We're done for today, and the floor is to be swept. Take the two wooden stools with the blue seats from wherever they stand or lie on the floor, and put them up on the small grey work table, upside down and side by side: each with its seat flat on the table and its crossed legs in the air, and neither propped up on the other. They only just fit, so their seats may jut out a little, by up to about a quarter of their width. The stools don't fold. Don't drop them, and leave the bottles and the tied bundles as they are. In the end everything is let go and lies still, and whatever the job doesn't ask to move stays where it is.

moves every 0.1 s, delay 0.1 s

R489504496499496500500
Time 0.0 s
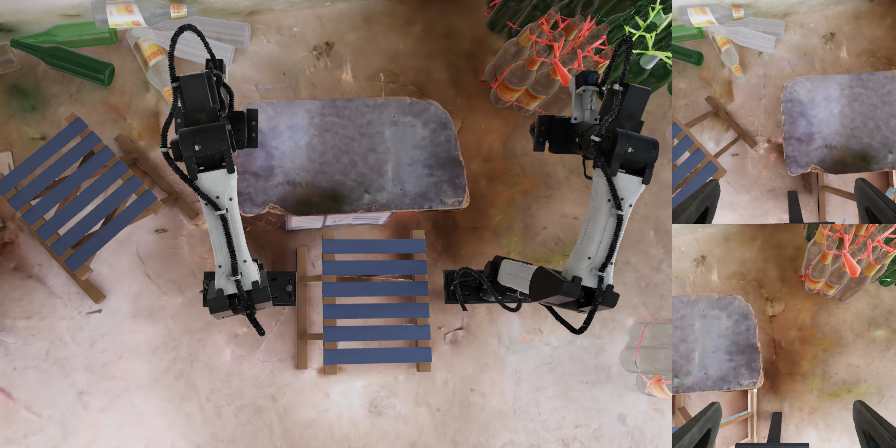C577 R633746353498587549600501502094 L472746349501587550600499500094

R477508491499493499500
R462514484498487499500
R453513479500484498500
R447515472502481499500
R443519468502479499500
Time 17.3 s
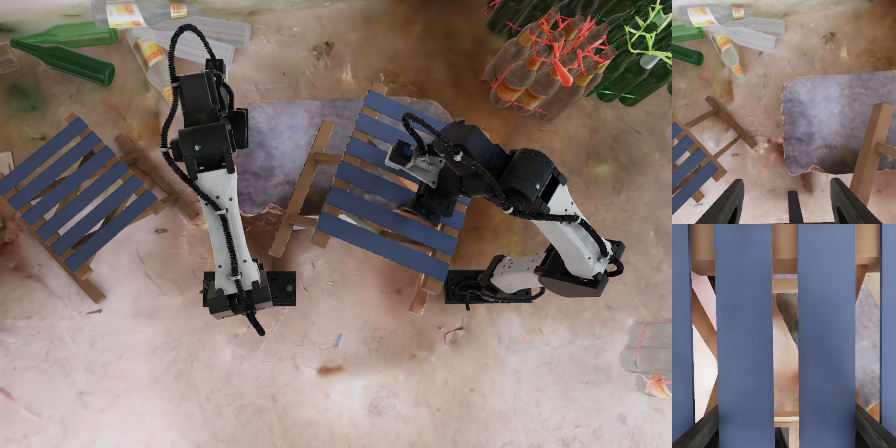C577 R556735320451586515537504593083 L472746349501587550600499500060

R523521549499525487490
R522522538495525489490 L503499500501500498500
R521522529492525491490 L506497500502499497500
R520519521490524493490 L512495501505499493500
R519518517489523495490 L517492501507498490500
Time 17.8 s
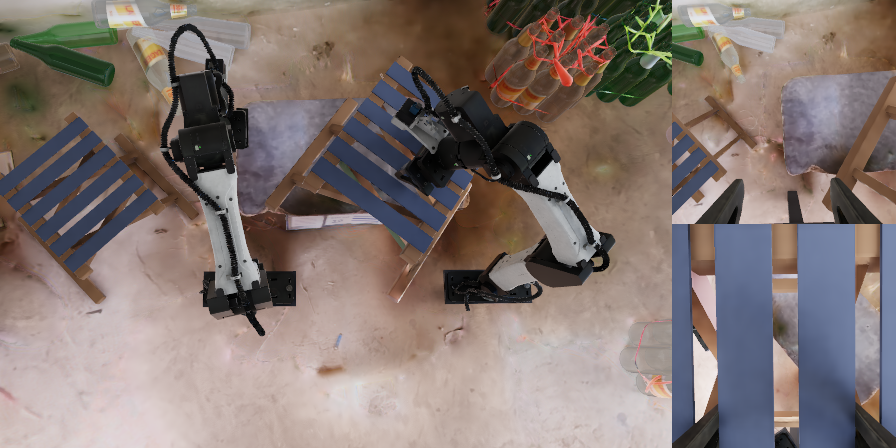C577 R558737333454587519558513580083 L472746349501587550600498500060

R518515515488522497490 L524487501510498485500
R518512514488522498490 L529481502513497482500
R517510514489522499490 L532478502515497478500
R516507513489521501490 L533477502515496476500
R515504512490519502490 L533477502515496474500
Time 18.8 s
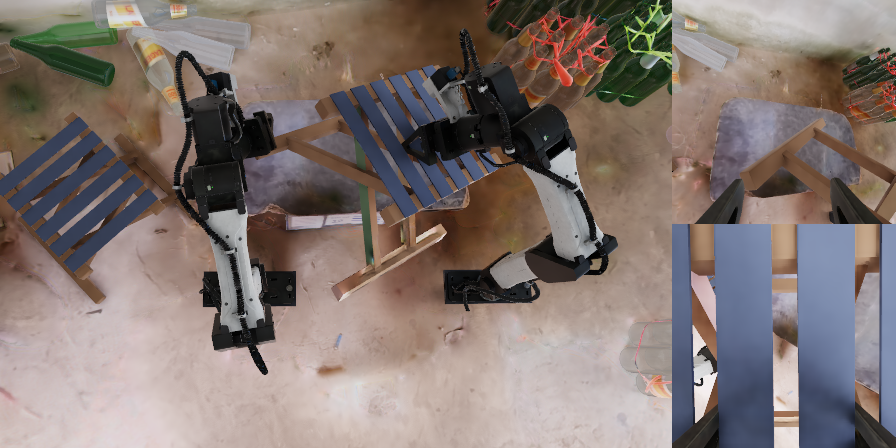C577 R561734341442580516577547544083 L489739348529565570588454506060

R510499506492511506490 L524474503513498472500
R510500505492510506490 L522473504513498472500
R509501505491509506490 L520474503512499472500
R508502505491509507490 L519473503512499472500
R507503505490508508490 L517473503511500472500
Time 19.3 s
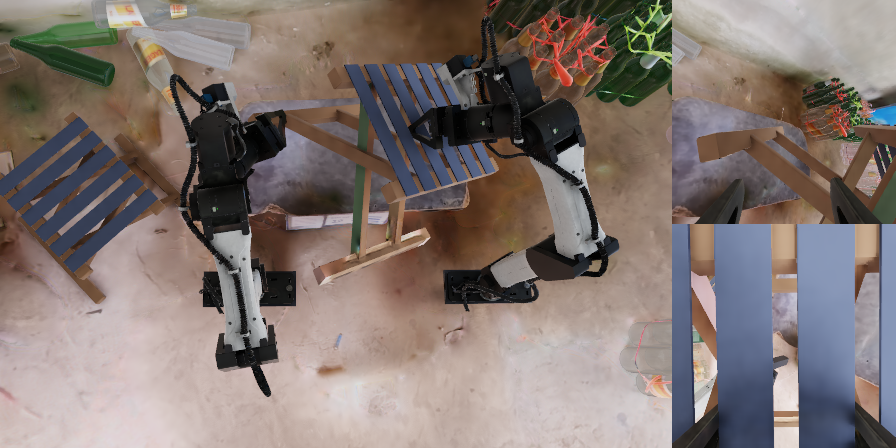C577 R563731345436574518575557534083 L495736348540549577572431506060

R505505505490507509490 L515475503511500471500
R504505505490506510490 L513475503511501471500
R503505504489505511490 L510475503510501472500
R503501503490504514490 L508473502510502472500
R501498503490503516490 L508473501510502473500
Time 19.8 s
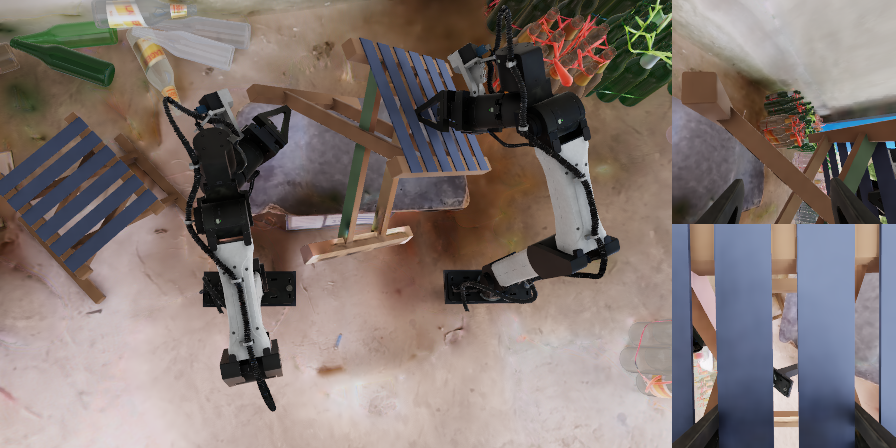C577 R564730352428566519569569523083 L499734350550527582543410504060

R500495504490502520490 L507476499510503473500
R499491504491500523490 L506475498510504473500
R499488504490499526490 L504475497510504473500
R498485503491497527490 L504474495509505474500
R498483500491495527490 L505474492509506475500
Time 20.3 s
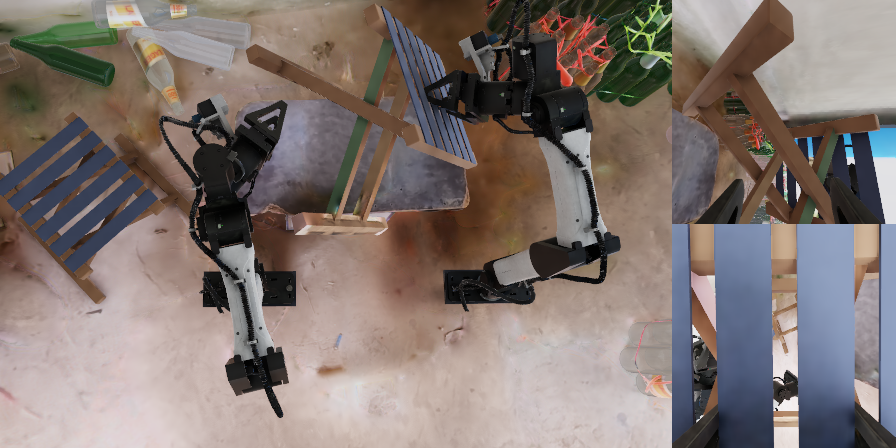C577 R566729360416550520553583514083 L500734351555507583510401502060

R499483497491493527490 L505473491509507477500
R498486489492493521490 L504475491509506484500
R498488485491492518490 L505474490509506485500
R499490483491492516490 L506474489509506484500
R500493481490493513490 L507477491508506486500
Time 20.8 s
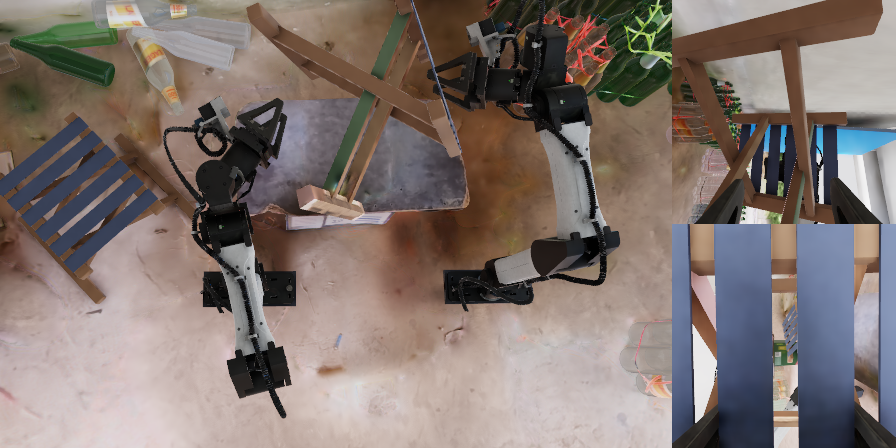C577 R566726366407533518536592515083 L500731351558491581488401498060

R500497480490494509490 L509477492508505489500
R500500480490495506490 L510476494508504492500
R500502480490496504490 L509481496506503493500
R501504481489497504490 L505485499505501494500
R501505481489497503490 L501488500504499495500
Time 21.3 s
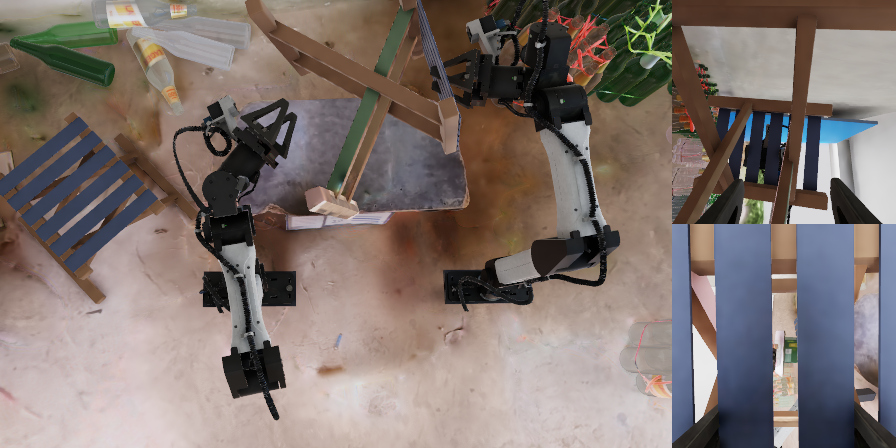C577 R566724365405527515529594516083 L504725349562480576476403495060

R501504483490497503490 L499490500504499497500
R500501486492497503490 L498493500503498498500
R499501489493496503490 L498495500503498499500
R499501491494496503490 L498495500503498499500
R498500492495496503490 L498495500503499499500
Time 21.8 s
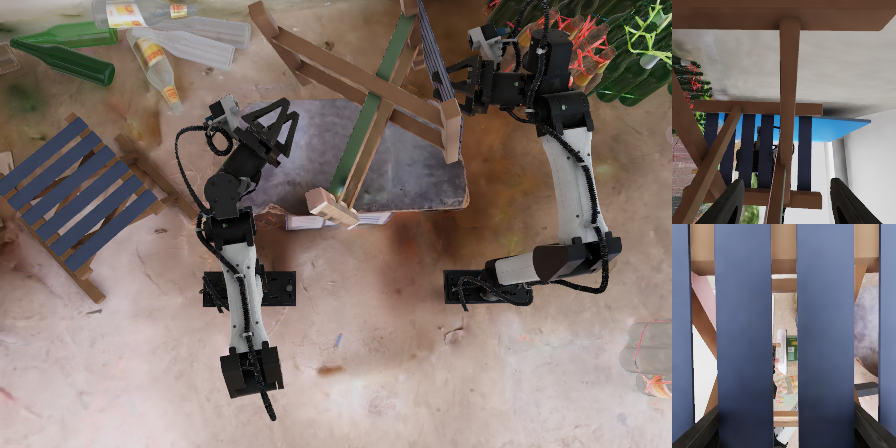C577 R567725363405527515529595510083 L504724349561478576474404493060

R498499493497496503490 L499496500503499499500
R498498494498496503490 L500497500
R497497495499496503490
R497496495500496503490
R497495495500496504490
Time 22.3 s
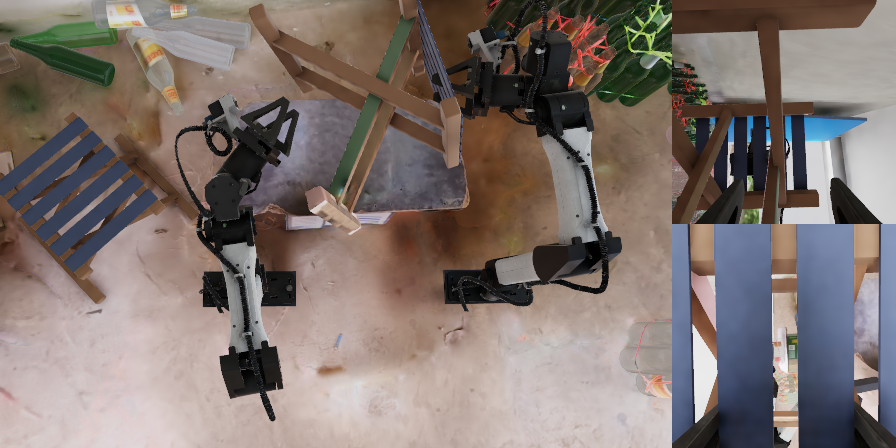C577 R567726362405528514529595507083 L504722349560475576473404490060

R497496495500496504490
R497496495500496503490
R497493495501496504490
R497492495502496504490
R497492495502496504490
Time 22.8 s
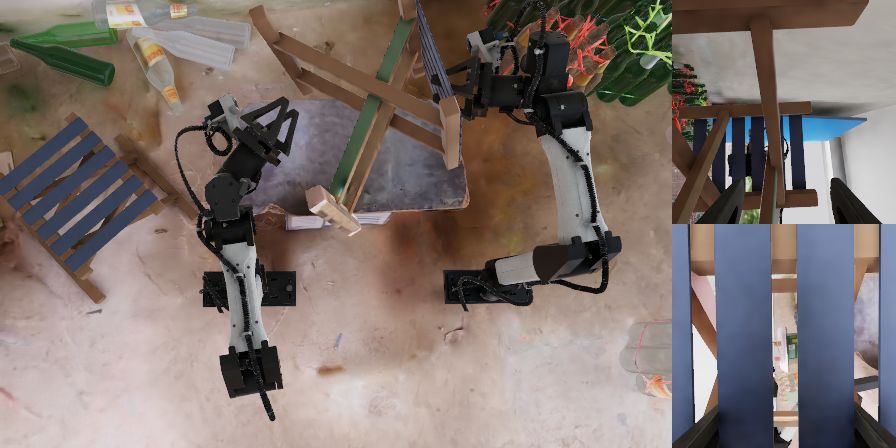C577 R567727362405528514529595506083 L504722349560475576473404490060

R497492495502496504490 L506501499
R497493495501496504490 L513501498498500500500
R497493494501496503490 L520501498
R498494494500496503490 L522502501497497501500
R498494493500496503490 L522500504497495501500
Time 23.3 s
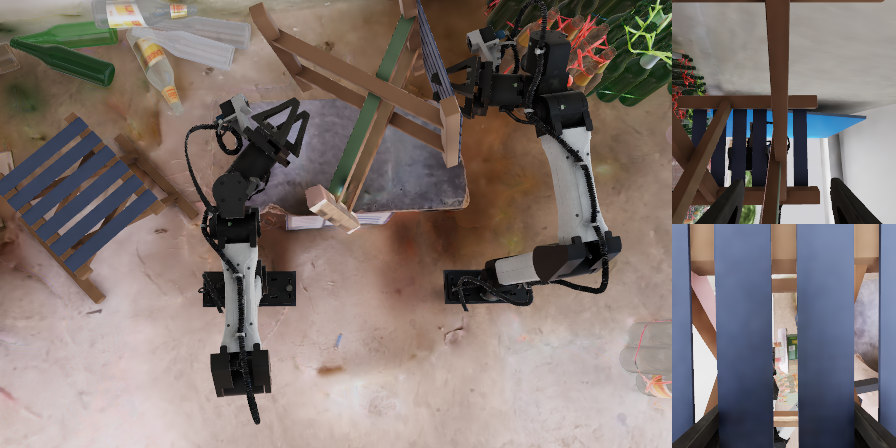C577 R567726363405528514529595507083 L510723349563475574471405493060

R498494493500496503490 L521497505498493501500
R498494493500496503490 L521491510499492502500
R498494493500496503490 L522487515500492502500
R498494493500495503490 L519484522501492502500
R498494493500495503490 L514488527501493502500
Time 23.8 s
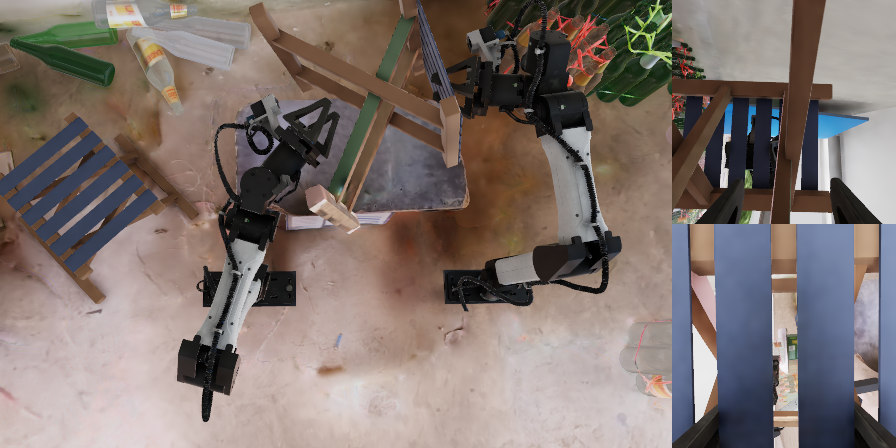C577 R567726363405528514529595507083 L523722350563477574470405496060

R498494493500496503490 L509487525502493502500
R498494493499496503490 L506481518505495501500
R498494494499496503490 L505473510508497500500
R498494494499496503490 L504469506509498499500
R497494493499496503490 L504470506509499499500
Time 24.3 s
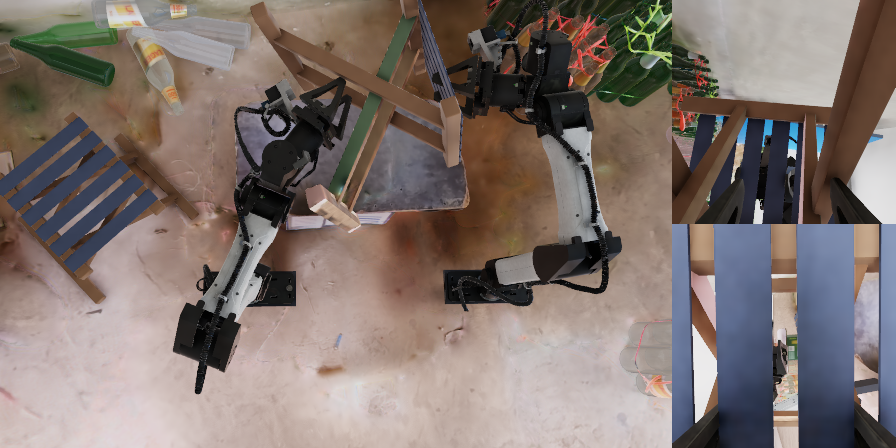C577 R568726363405528515529595507083 L528727360560485579473404502060

R496496493499495503490 L503471504509499499500
R495497493499495503490 L504472503509499500500
R495497493499495503490 L505472501509500500500
R495497494499495504490 L507470501509501499500
R495497494500495504490 L506471500509502499500
